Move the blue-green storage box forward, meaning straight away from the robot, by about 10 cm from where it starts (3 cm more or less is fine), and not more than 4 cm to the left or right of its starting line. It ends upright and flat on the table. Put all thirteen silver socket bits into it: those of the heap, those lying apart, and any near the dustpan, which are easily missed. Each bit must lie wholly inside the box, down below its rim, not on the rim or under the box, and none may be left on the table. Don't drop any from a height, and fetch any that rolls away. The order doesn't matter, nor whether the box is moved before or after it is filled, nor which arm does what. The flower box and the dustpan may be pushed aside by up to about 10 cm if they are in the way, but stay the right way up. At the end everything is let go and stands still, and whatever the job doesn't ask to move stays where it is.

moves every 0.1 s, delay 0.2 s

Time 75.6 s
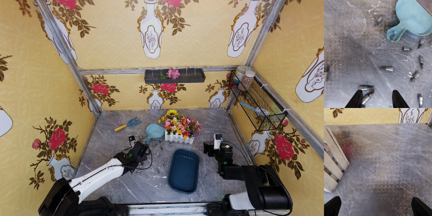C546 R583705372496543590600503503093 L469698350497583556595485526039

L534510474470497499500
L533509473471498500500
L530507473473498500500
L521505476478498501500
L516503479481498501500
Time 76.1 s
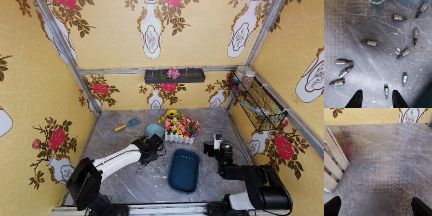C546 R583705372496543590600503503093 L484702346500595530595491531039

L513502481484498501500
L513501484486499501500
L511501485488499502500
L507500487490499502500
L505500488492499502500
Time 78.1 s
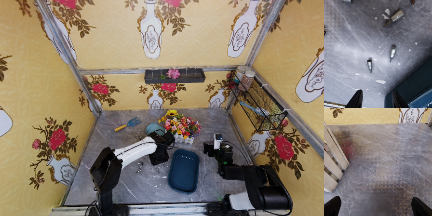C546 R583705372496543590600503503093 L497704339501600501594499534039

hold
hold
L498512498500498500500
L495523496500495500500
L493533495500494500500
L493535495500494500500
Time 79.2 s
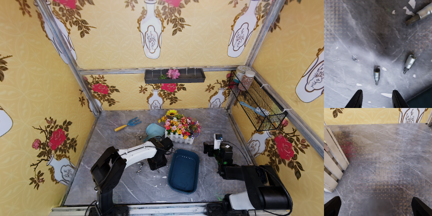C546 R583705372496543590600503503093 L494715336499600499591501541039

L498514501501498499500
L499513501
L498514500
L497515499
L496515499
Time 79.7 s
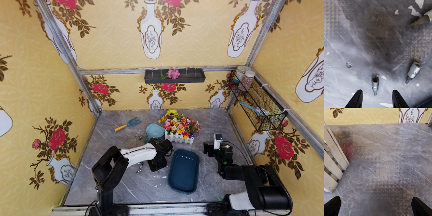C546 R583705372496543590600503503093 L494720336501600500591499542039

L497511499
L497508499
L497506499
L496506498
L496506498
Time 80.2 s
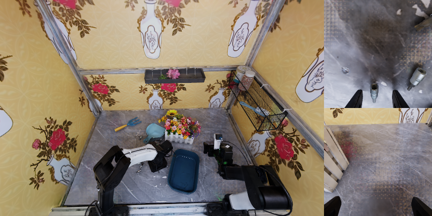C546 R583705372496543590600503503093 L494722336501600500591499542039

L496505498
L498502500
hold
hold
hold
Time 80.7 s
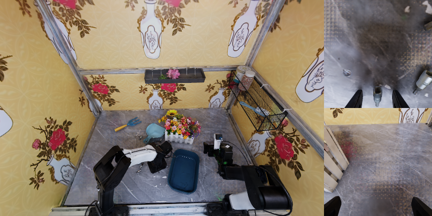C546 R583705372496543590600503503093 L494724335500600500591500543039

hold
L499502500
L500503500
L500503500
L500503500
L500503500
L500503500
L500503500
L500503500
L500503500
L500503500
L500503500500500500462
L500503500500500500462
L500503500500500500483
L498500499500500500492
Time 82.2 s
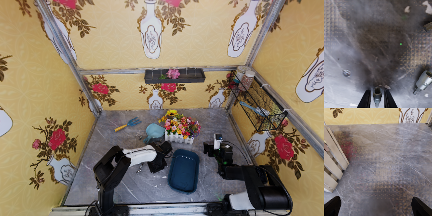C546 R583705372496543590600503503093 L494724336501600501590499543010

L498500499500500500492
L498500499499500501492
L499483499500502501492
L499466498501505500492
L506448498502509500492
L514432501504513499492
L524434501505515499492
L524445497504515500492
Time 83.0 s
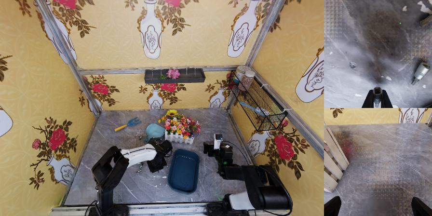C546 R583705372496543590600503503093 L495715336501600501592499539010

L524462494503514503492
L525472494502514504492
L530482496503514505492
L532489497503514505492
L533495498503514505492
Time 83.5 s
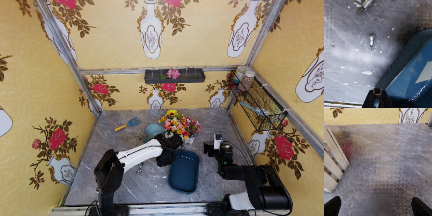C546 R583705372496543590600503503093 L509701336504600505597494524010

L534499499504513504492
L530509500504513503492
L526517500504513503492
L520524502504512503492
L518525506505511501492
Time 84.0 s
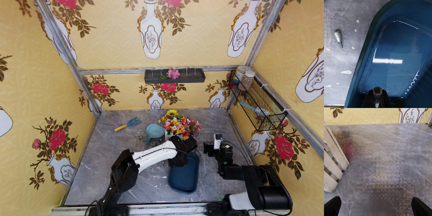C546 R583705372496543590600503503093 L523704334501600506600499507010

L515518507506509499492
L512514508506508498492
L507514506505507499492
L505516505504506500492
L504515504504506500492
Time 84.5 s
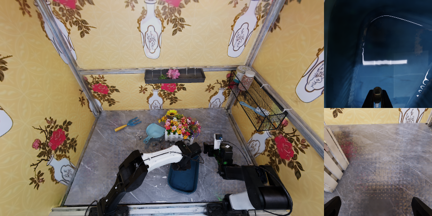C546 R583705372496543590600503503093 L528713334501600509600499498010

L504511504503505500492
L504508504503504500492
L504508505503503500492
L502509504503503500492
L501510504503503501492
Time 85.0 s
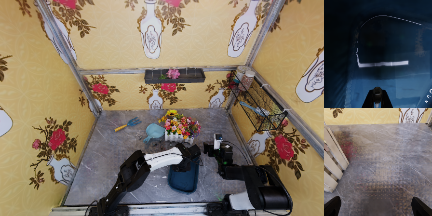C546 R583705372496543590600503503093 L529718335502600509600499495009

L501508504502503501492
L502504504503503501516
L502502503502502501516
L501500503502502501513
L501500503502502501500
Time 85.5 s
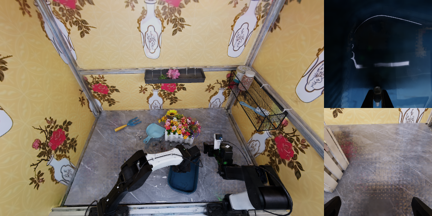C546 R583705372496543590600503503093 L529720335502600510600499494023

L501500503502502501500
L501500502
L501499502
L502498501
L502498501
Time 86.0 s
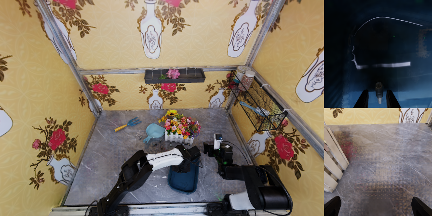C546 R583705372496543590600503503093 L528721335500599511600500493024

L502498501
L502498501
L502498501
L502498501
hold
hold
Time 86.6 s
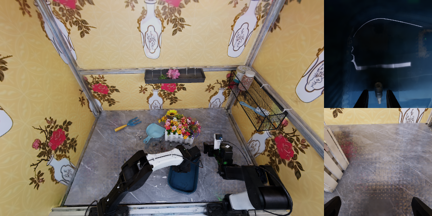C546 R583705372496543590600503503093 L529721335501599512600500492024

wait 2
L499484499501502499500
L498467498502504499500
L494448501503508497500
L490431505505511496500
L482430511506512495514
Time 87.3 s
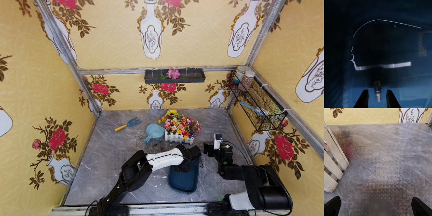C546 R583705372496543590600503503093 L529719335501599512600501490024

L477439515506512495514
L466460522506511497508
L460478525505511498500
L458493525505512499500
L464498526506513497500
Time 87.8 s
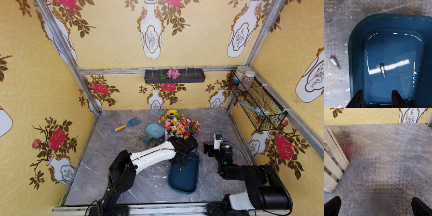C546 R583705372496543590600503503093 L523700340508598517597496476037

L470501527507513494500
L473502527508513493500
L476503526508513492500
L478504526509514492500
L480507526509514491500
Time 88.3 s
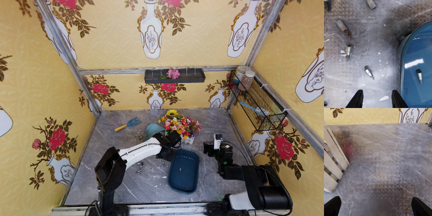C546 R583705372496543590600503503093 L505705349508598520593499464038

L482509525509513491500
L487513523509512491500
L493514519509511492500
L499509514508509492500
L505507513507507492500
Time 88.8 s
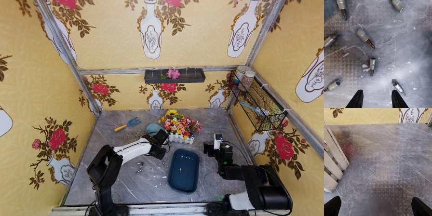C546 R583705372496543590600503503093 L495713356512597523588500453038

L507507511505504493500
L507509510503503494500
L505512507502502496500
L502512504500501496500
L501510503500500496500
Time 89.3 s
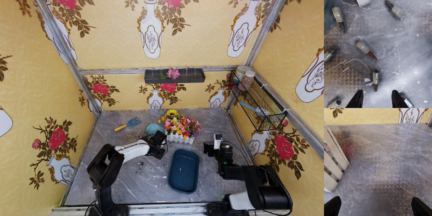C546 R583705372496543590600503503093 L496717360518594528585499447038

L501509503500500496500
L501510503500500497500
L501511502
L501510502
L500506501500500497500
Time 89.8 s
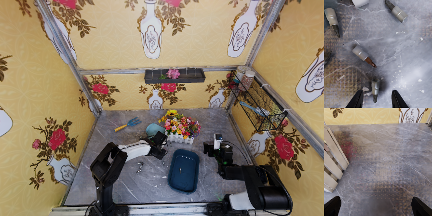C546 R583705372496543590600503503093 L497721361519594528585499447038

L500503501500500497500
L499502500500500497500
L499502500
L499502499
hold
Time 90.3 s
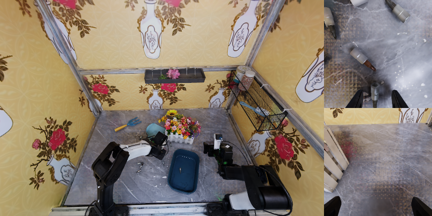C546 R583705372496543590600503503093 L497722361519594528585499447038

hold
L501498501
L501498501
L500498500
hold
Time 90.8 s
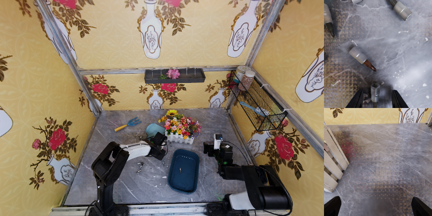C546 R583705372496543590600503503093 L497723361521594528585497447038

hold
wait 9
L500500500500500500483
L500501500500500500483
L500501500500500500470
L500500501500500500479
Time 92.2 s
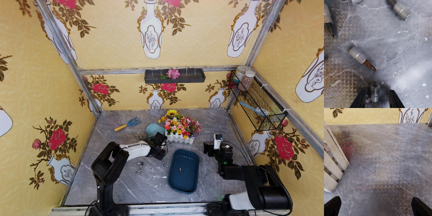C546 R583705372496543590600503503093 L497723361521594528585497447022

L500501500500500500492
L501501500500500500492
L501500500500500500492
L499485498501502500492
L498469495501504500492
L504453492503508499492
L513443491504511497492
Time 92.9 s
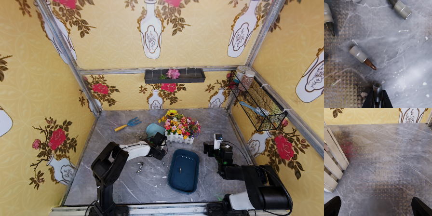C546 R583705372496543590600503503093 L496721360521594528584497446009

L524449490504512497492
L530459487504512498492
L535473480502513499492
L536480478501512500492
L538483480501511501492
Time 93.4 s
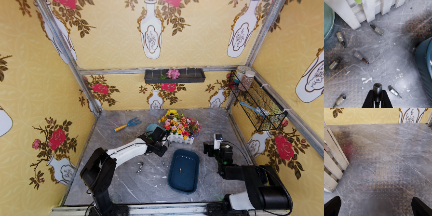C546 R583705372496543590600503503093 L503704358528591531577498436009

L540484483501511501492
L541492483500511504492
L539502482498511507492
L537514481496510510492
L534519481495510511492
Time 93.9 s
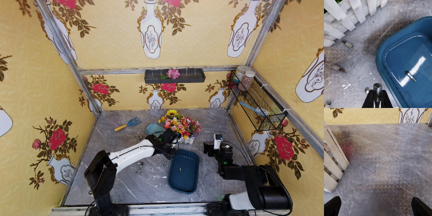C546 R583705372496543590600503503093 L519696351533590528566499425009

L530526483494510511492
L526531484494510512492
L520537487494509511492
L515538488494509510492
L510533491495507508492
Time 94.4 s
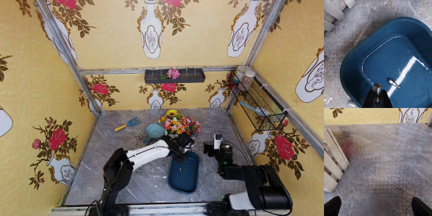C546 R583705372496543590600503503093 L531704346526595518556501417009

L507528494496506506492
L508523495497506504492
L508521494497505503492
L508520495498505502492
L509518495498504502492
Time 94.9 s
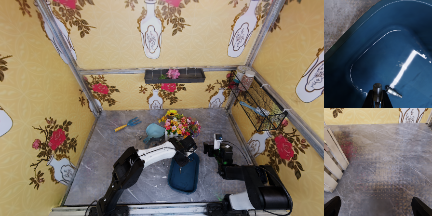C546 R583705372496543590600503503093 L531713344519597513551501414009

L509517496498504501492
L510517497498503501492
L511518497
L511517498
L511514498
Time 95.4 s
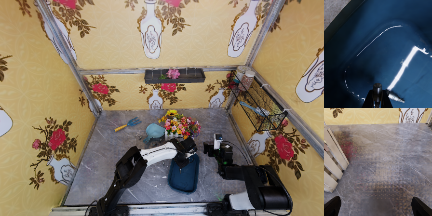C546 R583705372496543590600503503093 L531716344518598511549501413009

L510512498500502500516
L509510497500502500516
L509510497499502500513
L508510496
L508510496
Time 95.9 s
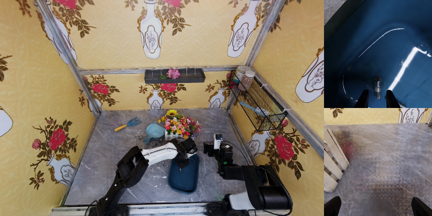C546 R583705372496543590600503503093 L532718344518598511549501413023

L506509496
L505504498
L503500500
L502498502
hold
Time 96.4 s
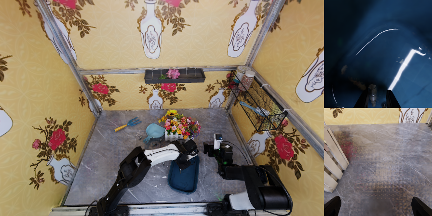C546 R583705372496543590600503503093 L534721343518598510548500412024

hold
hold
L497483500500501500500
L494466499500502501500
L488451500500504501500
L480440501500505501500
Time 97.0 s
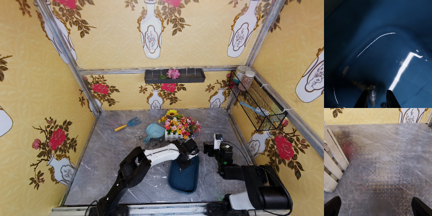C546 R583705372496543590600503503093 L535719344518598510547500412024

L469443502500506501515
L461448507500505501515
L454463510500505502508
L451476509499506503500
L448490506499507503500
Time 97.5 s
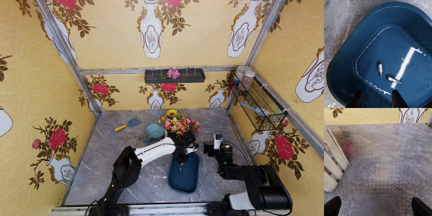C546 R583705372496543590600503503093 L528702347520598510541501409038

L448496505498508503500
L451499506499508502500
L456499509500508500500
L457501509501508499500
L459503509501508499500
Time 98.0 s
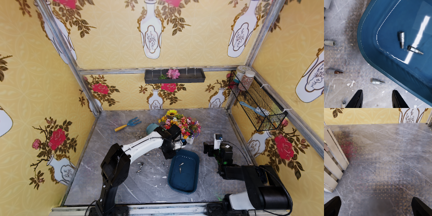C546 R583705372496543590600503503093 L511702350516599506535500406038

L460504509502509499500
L461504510502509498500
L461505509502509498500
L461505510502508498500
L461506509502508498500
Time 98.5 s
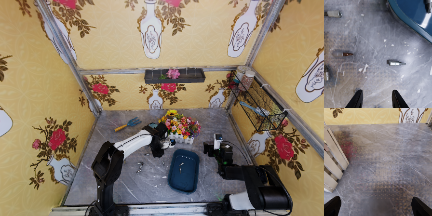C546 R583705372496543590600503503093 L493708355515599503527499404038

L462507508501508498500
L464510507501508498500
L469510506501507498500
L477508502501506498500
L487511499501505499500
